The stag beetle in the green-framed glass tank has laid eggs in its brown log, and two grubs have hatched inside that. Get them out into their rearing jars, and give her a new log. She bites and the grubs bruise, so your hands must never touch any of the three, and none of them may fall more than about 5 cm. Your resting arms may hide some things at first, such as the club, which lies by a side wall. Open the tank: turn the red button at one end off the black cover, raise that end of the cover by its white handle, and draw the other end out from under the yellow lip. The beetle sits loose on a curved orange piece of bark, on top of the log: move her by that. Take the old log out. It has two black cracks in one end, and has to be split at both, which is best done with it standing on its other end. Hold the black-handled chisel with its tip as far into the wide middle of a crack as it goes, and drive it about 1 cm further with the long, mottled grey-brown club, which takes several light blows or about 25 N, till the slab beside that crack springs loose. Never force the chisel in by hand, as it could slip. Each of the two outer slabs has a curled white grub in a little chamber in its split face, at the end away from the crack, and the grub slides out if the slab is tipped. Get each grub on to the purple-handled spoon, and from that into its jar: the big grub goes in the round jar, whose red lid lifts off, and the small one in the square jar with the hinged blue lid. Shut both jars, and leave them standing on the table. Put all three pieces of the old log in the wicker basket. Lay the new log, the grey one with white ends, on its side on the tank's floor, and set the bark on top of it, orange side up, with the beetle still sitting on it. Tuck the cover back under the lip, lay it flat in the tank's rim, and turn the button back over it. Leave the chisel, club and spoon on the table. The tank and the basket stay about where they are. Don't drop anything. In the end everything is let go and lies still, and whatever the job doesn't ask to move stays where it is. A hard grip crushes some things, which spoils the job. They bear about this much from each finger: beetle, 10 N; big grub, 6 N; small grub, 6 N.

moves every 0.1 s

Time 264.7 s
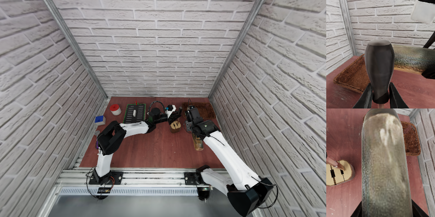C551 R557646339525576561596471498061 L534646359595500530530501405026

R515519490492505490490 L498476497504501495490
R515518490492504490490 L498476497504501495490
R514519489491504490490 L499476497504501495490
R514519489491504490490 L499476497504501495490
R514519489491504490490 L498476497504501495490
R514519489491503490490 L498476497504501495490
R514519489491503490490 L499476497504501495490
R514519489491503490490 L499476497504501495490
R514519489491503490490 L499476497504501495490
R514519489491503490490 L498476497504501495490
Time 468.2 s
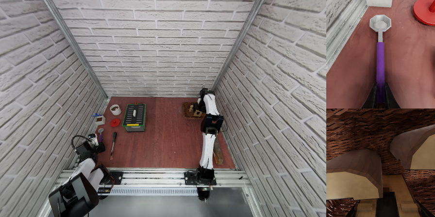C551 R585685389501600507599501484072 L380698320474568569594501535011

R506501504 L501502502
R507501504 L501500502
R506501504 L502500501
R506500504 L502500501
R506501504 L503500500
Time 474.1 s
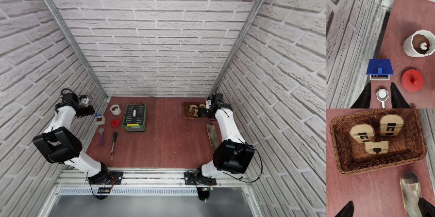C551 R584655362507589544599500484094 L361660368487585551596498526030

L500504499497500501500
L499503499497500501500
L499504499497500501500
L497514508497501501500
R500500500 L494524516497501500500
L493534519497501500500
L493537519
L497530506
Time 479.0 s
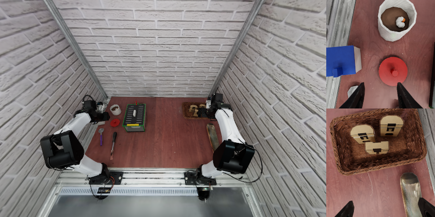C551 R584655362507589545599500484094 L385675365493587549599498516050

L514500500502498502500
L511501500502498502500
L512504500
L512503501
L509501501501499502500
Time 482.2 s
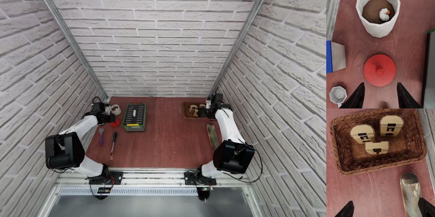C551 R584655362507589545599500484094 L394679365492586550599500516050

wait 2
L498510502500499500495
L497521505500499500495
L498520505
L497525507
L497527507
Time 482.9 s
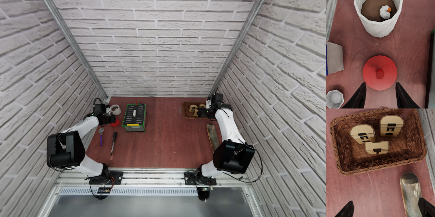C551 R584655362507589545599500484094 L394683366492586551599500516045

L497528507
L498523505
L498519505
L498517505
L498519504
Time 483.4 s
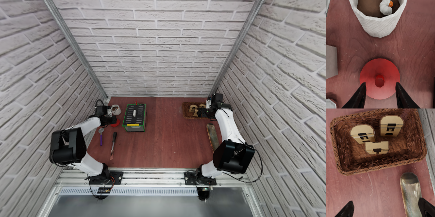C551 R584655362507589545599500484094 L394689367491585552599500516045

L498521502
L498520502
L498519502
L498519502
L498516501
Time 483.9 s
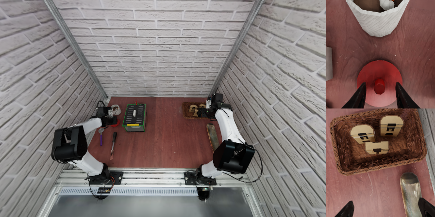C551 R584655362507589545599500484094 L393692368491585552599500517045

L499514500
L499511500
L499511500
L499512499
L499512499
L499512499
L499512499
L499512499
L499512498
L498512498
L498512498
L499512499
L499512499
L499512498
L499512498
L499512499
L499512499
L499512498
L499512498
L499511498
L499512499
L499512499
L499511498
L499512498
L499511498
L499511498
L499511498
L498511498
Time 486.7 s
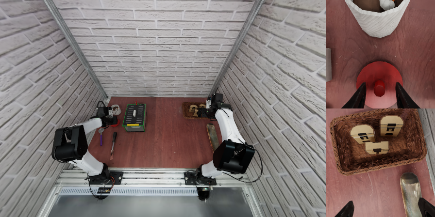C551 R584655362507589545599500484094 L393693368491585552599500517045

L498512498
L499510499
L500508499
L500508499
L499507499
L499507499
L499507499
L500507499
L500508499
L500507499
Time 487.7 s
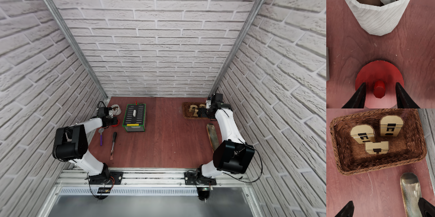C551 R584655362507589545599500484094 L393694368492586551599500517045

L499505500
L499505500
L499505500
L500505500499500500495
L500505500499500500495
L500504500499500500490
L499505500499500500490
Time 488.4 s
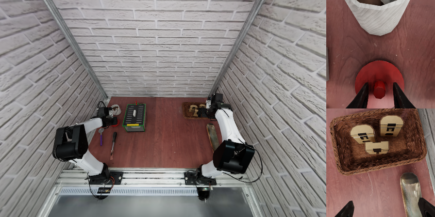C551 R584655362507589545599500484094 L393694368492586551599500517035

L499505500499500500490
L499504500499500500490
L500505499499500500490
L500505499499500500490
L500505499499500500490
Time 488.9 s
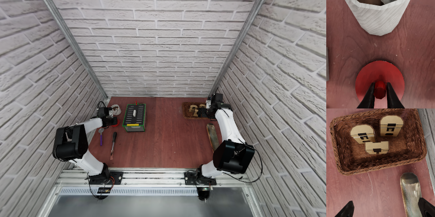C551 R584655362507589545599500484094 L393694368491586551599500517018

L499504499499500500490
L500504499499500500492
L500504499499500500495
L500504500499500500495
L500504500499500500505
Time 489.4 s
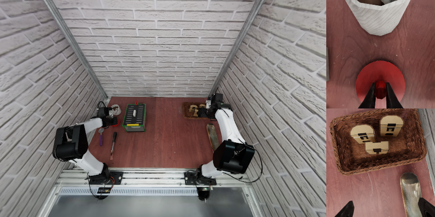C551 R584655362507589545599500484094 L393694368491586551599500517016

L500504499
L499483499
L499462499
L499441499
L500423502
L498420508
L498429510
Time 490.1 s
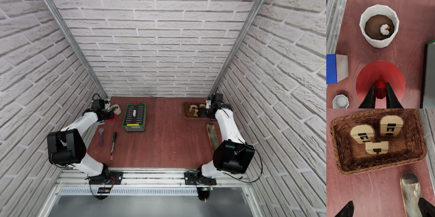C551 R584655362507589545599500484094 L392673372491584553599500517016

L496455518
L495476523496500499500
L495497522494500499500
L496505520494500499500
L497501519496500499500
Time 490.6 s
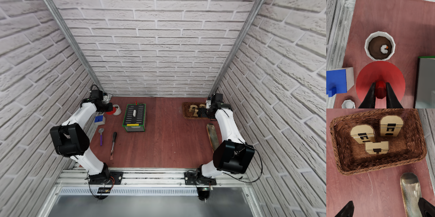C551 R584655362507589545599500484094 L391666382491586550599500517016

L497493521
L497491519
L497493515
L498496511
L498498510
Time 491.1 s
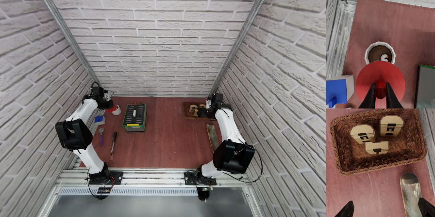C551 R584655362507589545599500484094 L389665388491586550599500517016

L499498510
L498498510
L498498511
L499497509
L500496507
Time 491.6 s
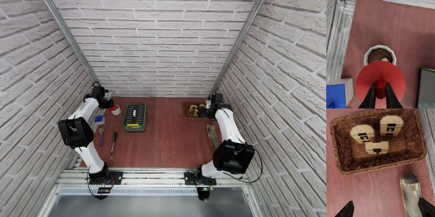C551 R584655362507589545599500484094 L389667391491586549599500517016

L500494505
L499493504
L499494504
L500495504
L500495504
L500495504
L499495503
L500495503
L500494504
L500495504
L499495503
L500494503
L500495503
L497501513498500499500
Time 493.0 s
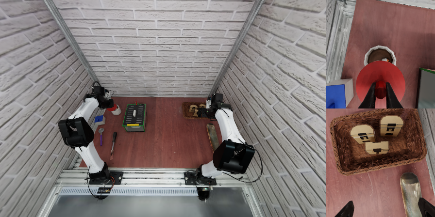C551 R584655362507589545599500484094 L389667391491587549599500517016

L494507523495500499500
L495516524495500499500
L498525514494500499500
L500519500495500499500
L500513500
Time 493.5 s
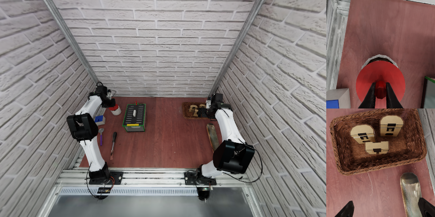C551 R584655362507589545599500484094 L388674398492589545599500517016

L499511502
L500510502
L499511503
L499511504
L499510504
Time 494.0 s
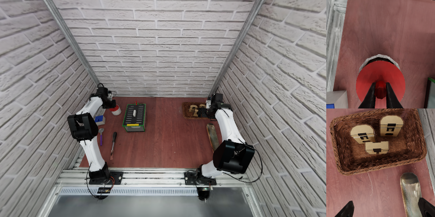C551 R584655362507589545599500484094 L388677398492589545599500517016

L499510504
L500512503
L500512504
L500512506
L499511506
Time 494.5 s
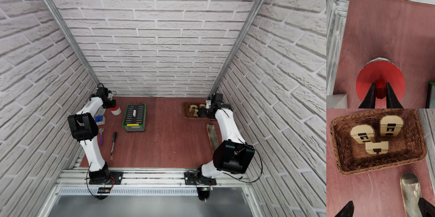C551 R584655362507589545599500484094 L387677400491588547599501517016

L499511507499500499500
L500509503502500500500
L501507500505500500500
L501507499504500500500
L500506498
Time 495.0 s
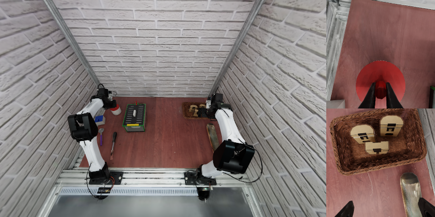C551 R584655362507589545599500484094 L387679401491586551599501517016

L501506499
L501506499
L501506499
L501506499
L501506499
L501507499
L501506499
L501506499
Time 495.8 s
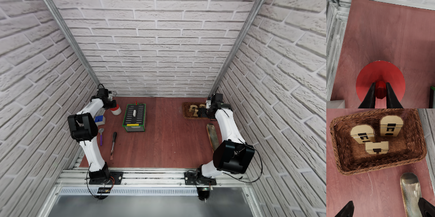C551 R584655362507589545599500484094 L387679401491585551599501517016

L501506499
L501506499
L501506499
L501503499499500500528
L500500500500500500528
L500498501500500500518
L499495503
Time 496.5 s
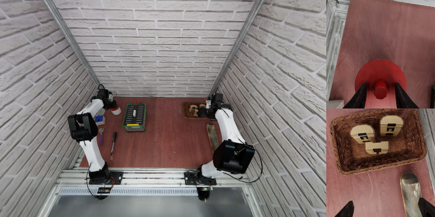C551 R584655362507589545599500484094 L387680401491586551599501517044

L500481503
L500467503
L500454503
L499448502
L502452487
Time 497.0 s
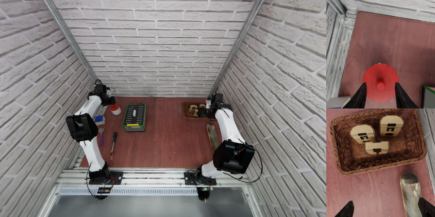C551 R584655362507589545599500484094 L387669403490584553598501517044

L505458472498501499500
L507469464
L507466465501501500500
L505464471504500501500
L504469478505500501500
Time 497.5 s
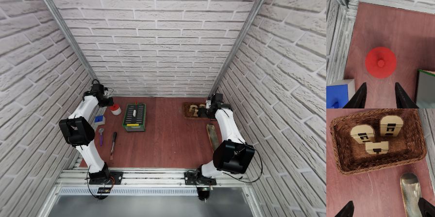C551 R584655362507589545599500484094 L388663393491587549598500517044

L503473486505500501500
L502475490505501501500
L502475492506501501500
L502474491506500501500
L502472491506501501500
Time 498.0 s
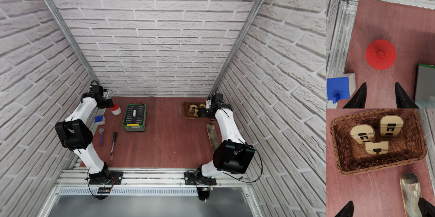C551 R584655362507589545599500484094 L389662387491587549598500517044

L502471493507501501500
L501473495506500501500
L501476497506501501500
L500478499505500501500
L501478499505501501500
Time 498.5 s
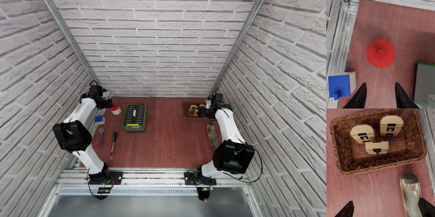C551 R584655362507589545599500484094 L390661386491586550598500517044

L501478499505501501500
L501477499505501501500
L501478499505501501500
L501478499505500501500
L500477499505500501500
L500477499505500501500
L500478499505500501500
L500478499505501501500
L500477499505500501500
L500500500500500500500
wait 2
L499495501
L499494502
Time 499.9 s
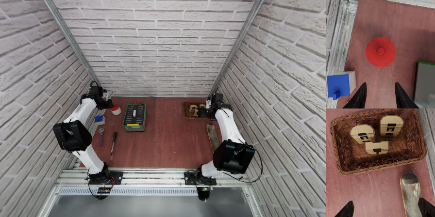C551 R584655362507589545599500484094 L390662386491586549598500517044

L500494502
L500494502
L500494502
L500494502
L500494502
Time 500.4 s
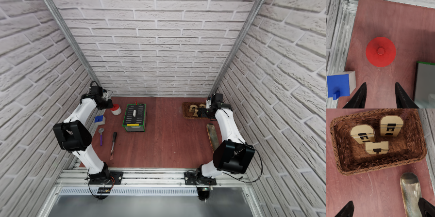C551 R584655362507589545599500484094 L390662386491586549598500517044

L499494502
L499494502
L500494502
L500494502
L500494502
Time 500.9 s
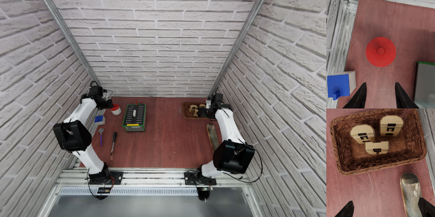C551 R584655362507589545599500484094 L390662386491586550598500517044

L499494502
done
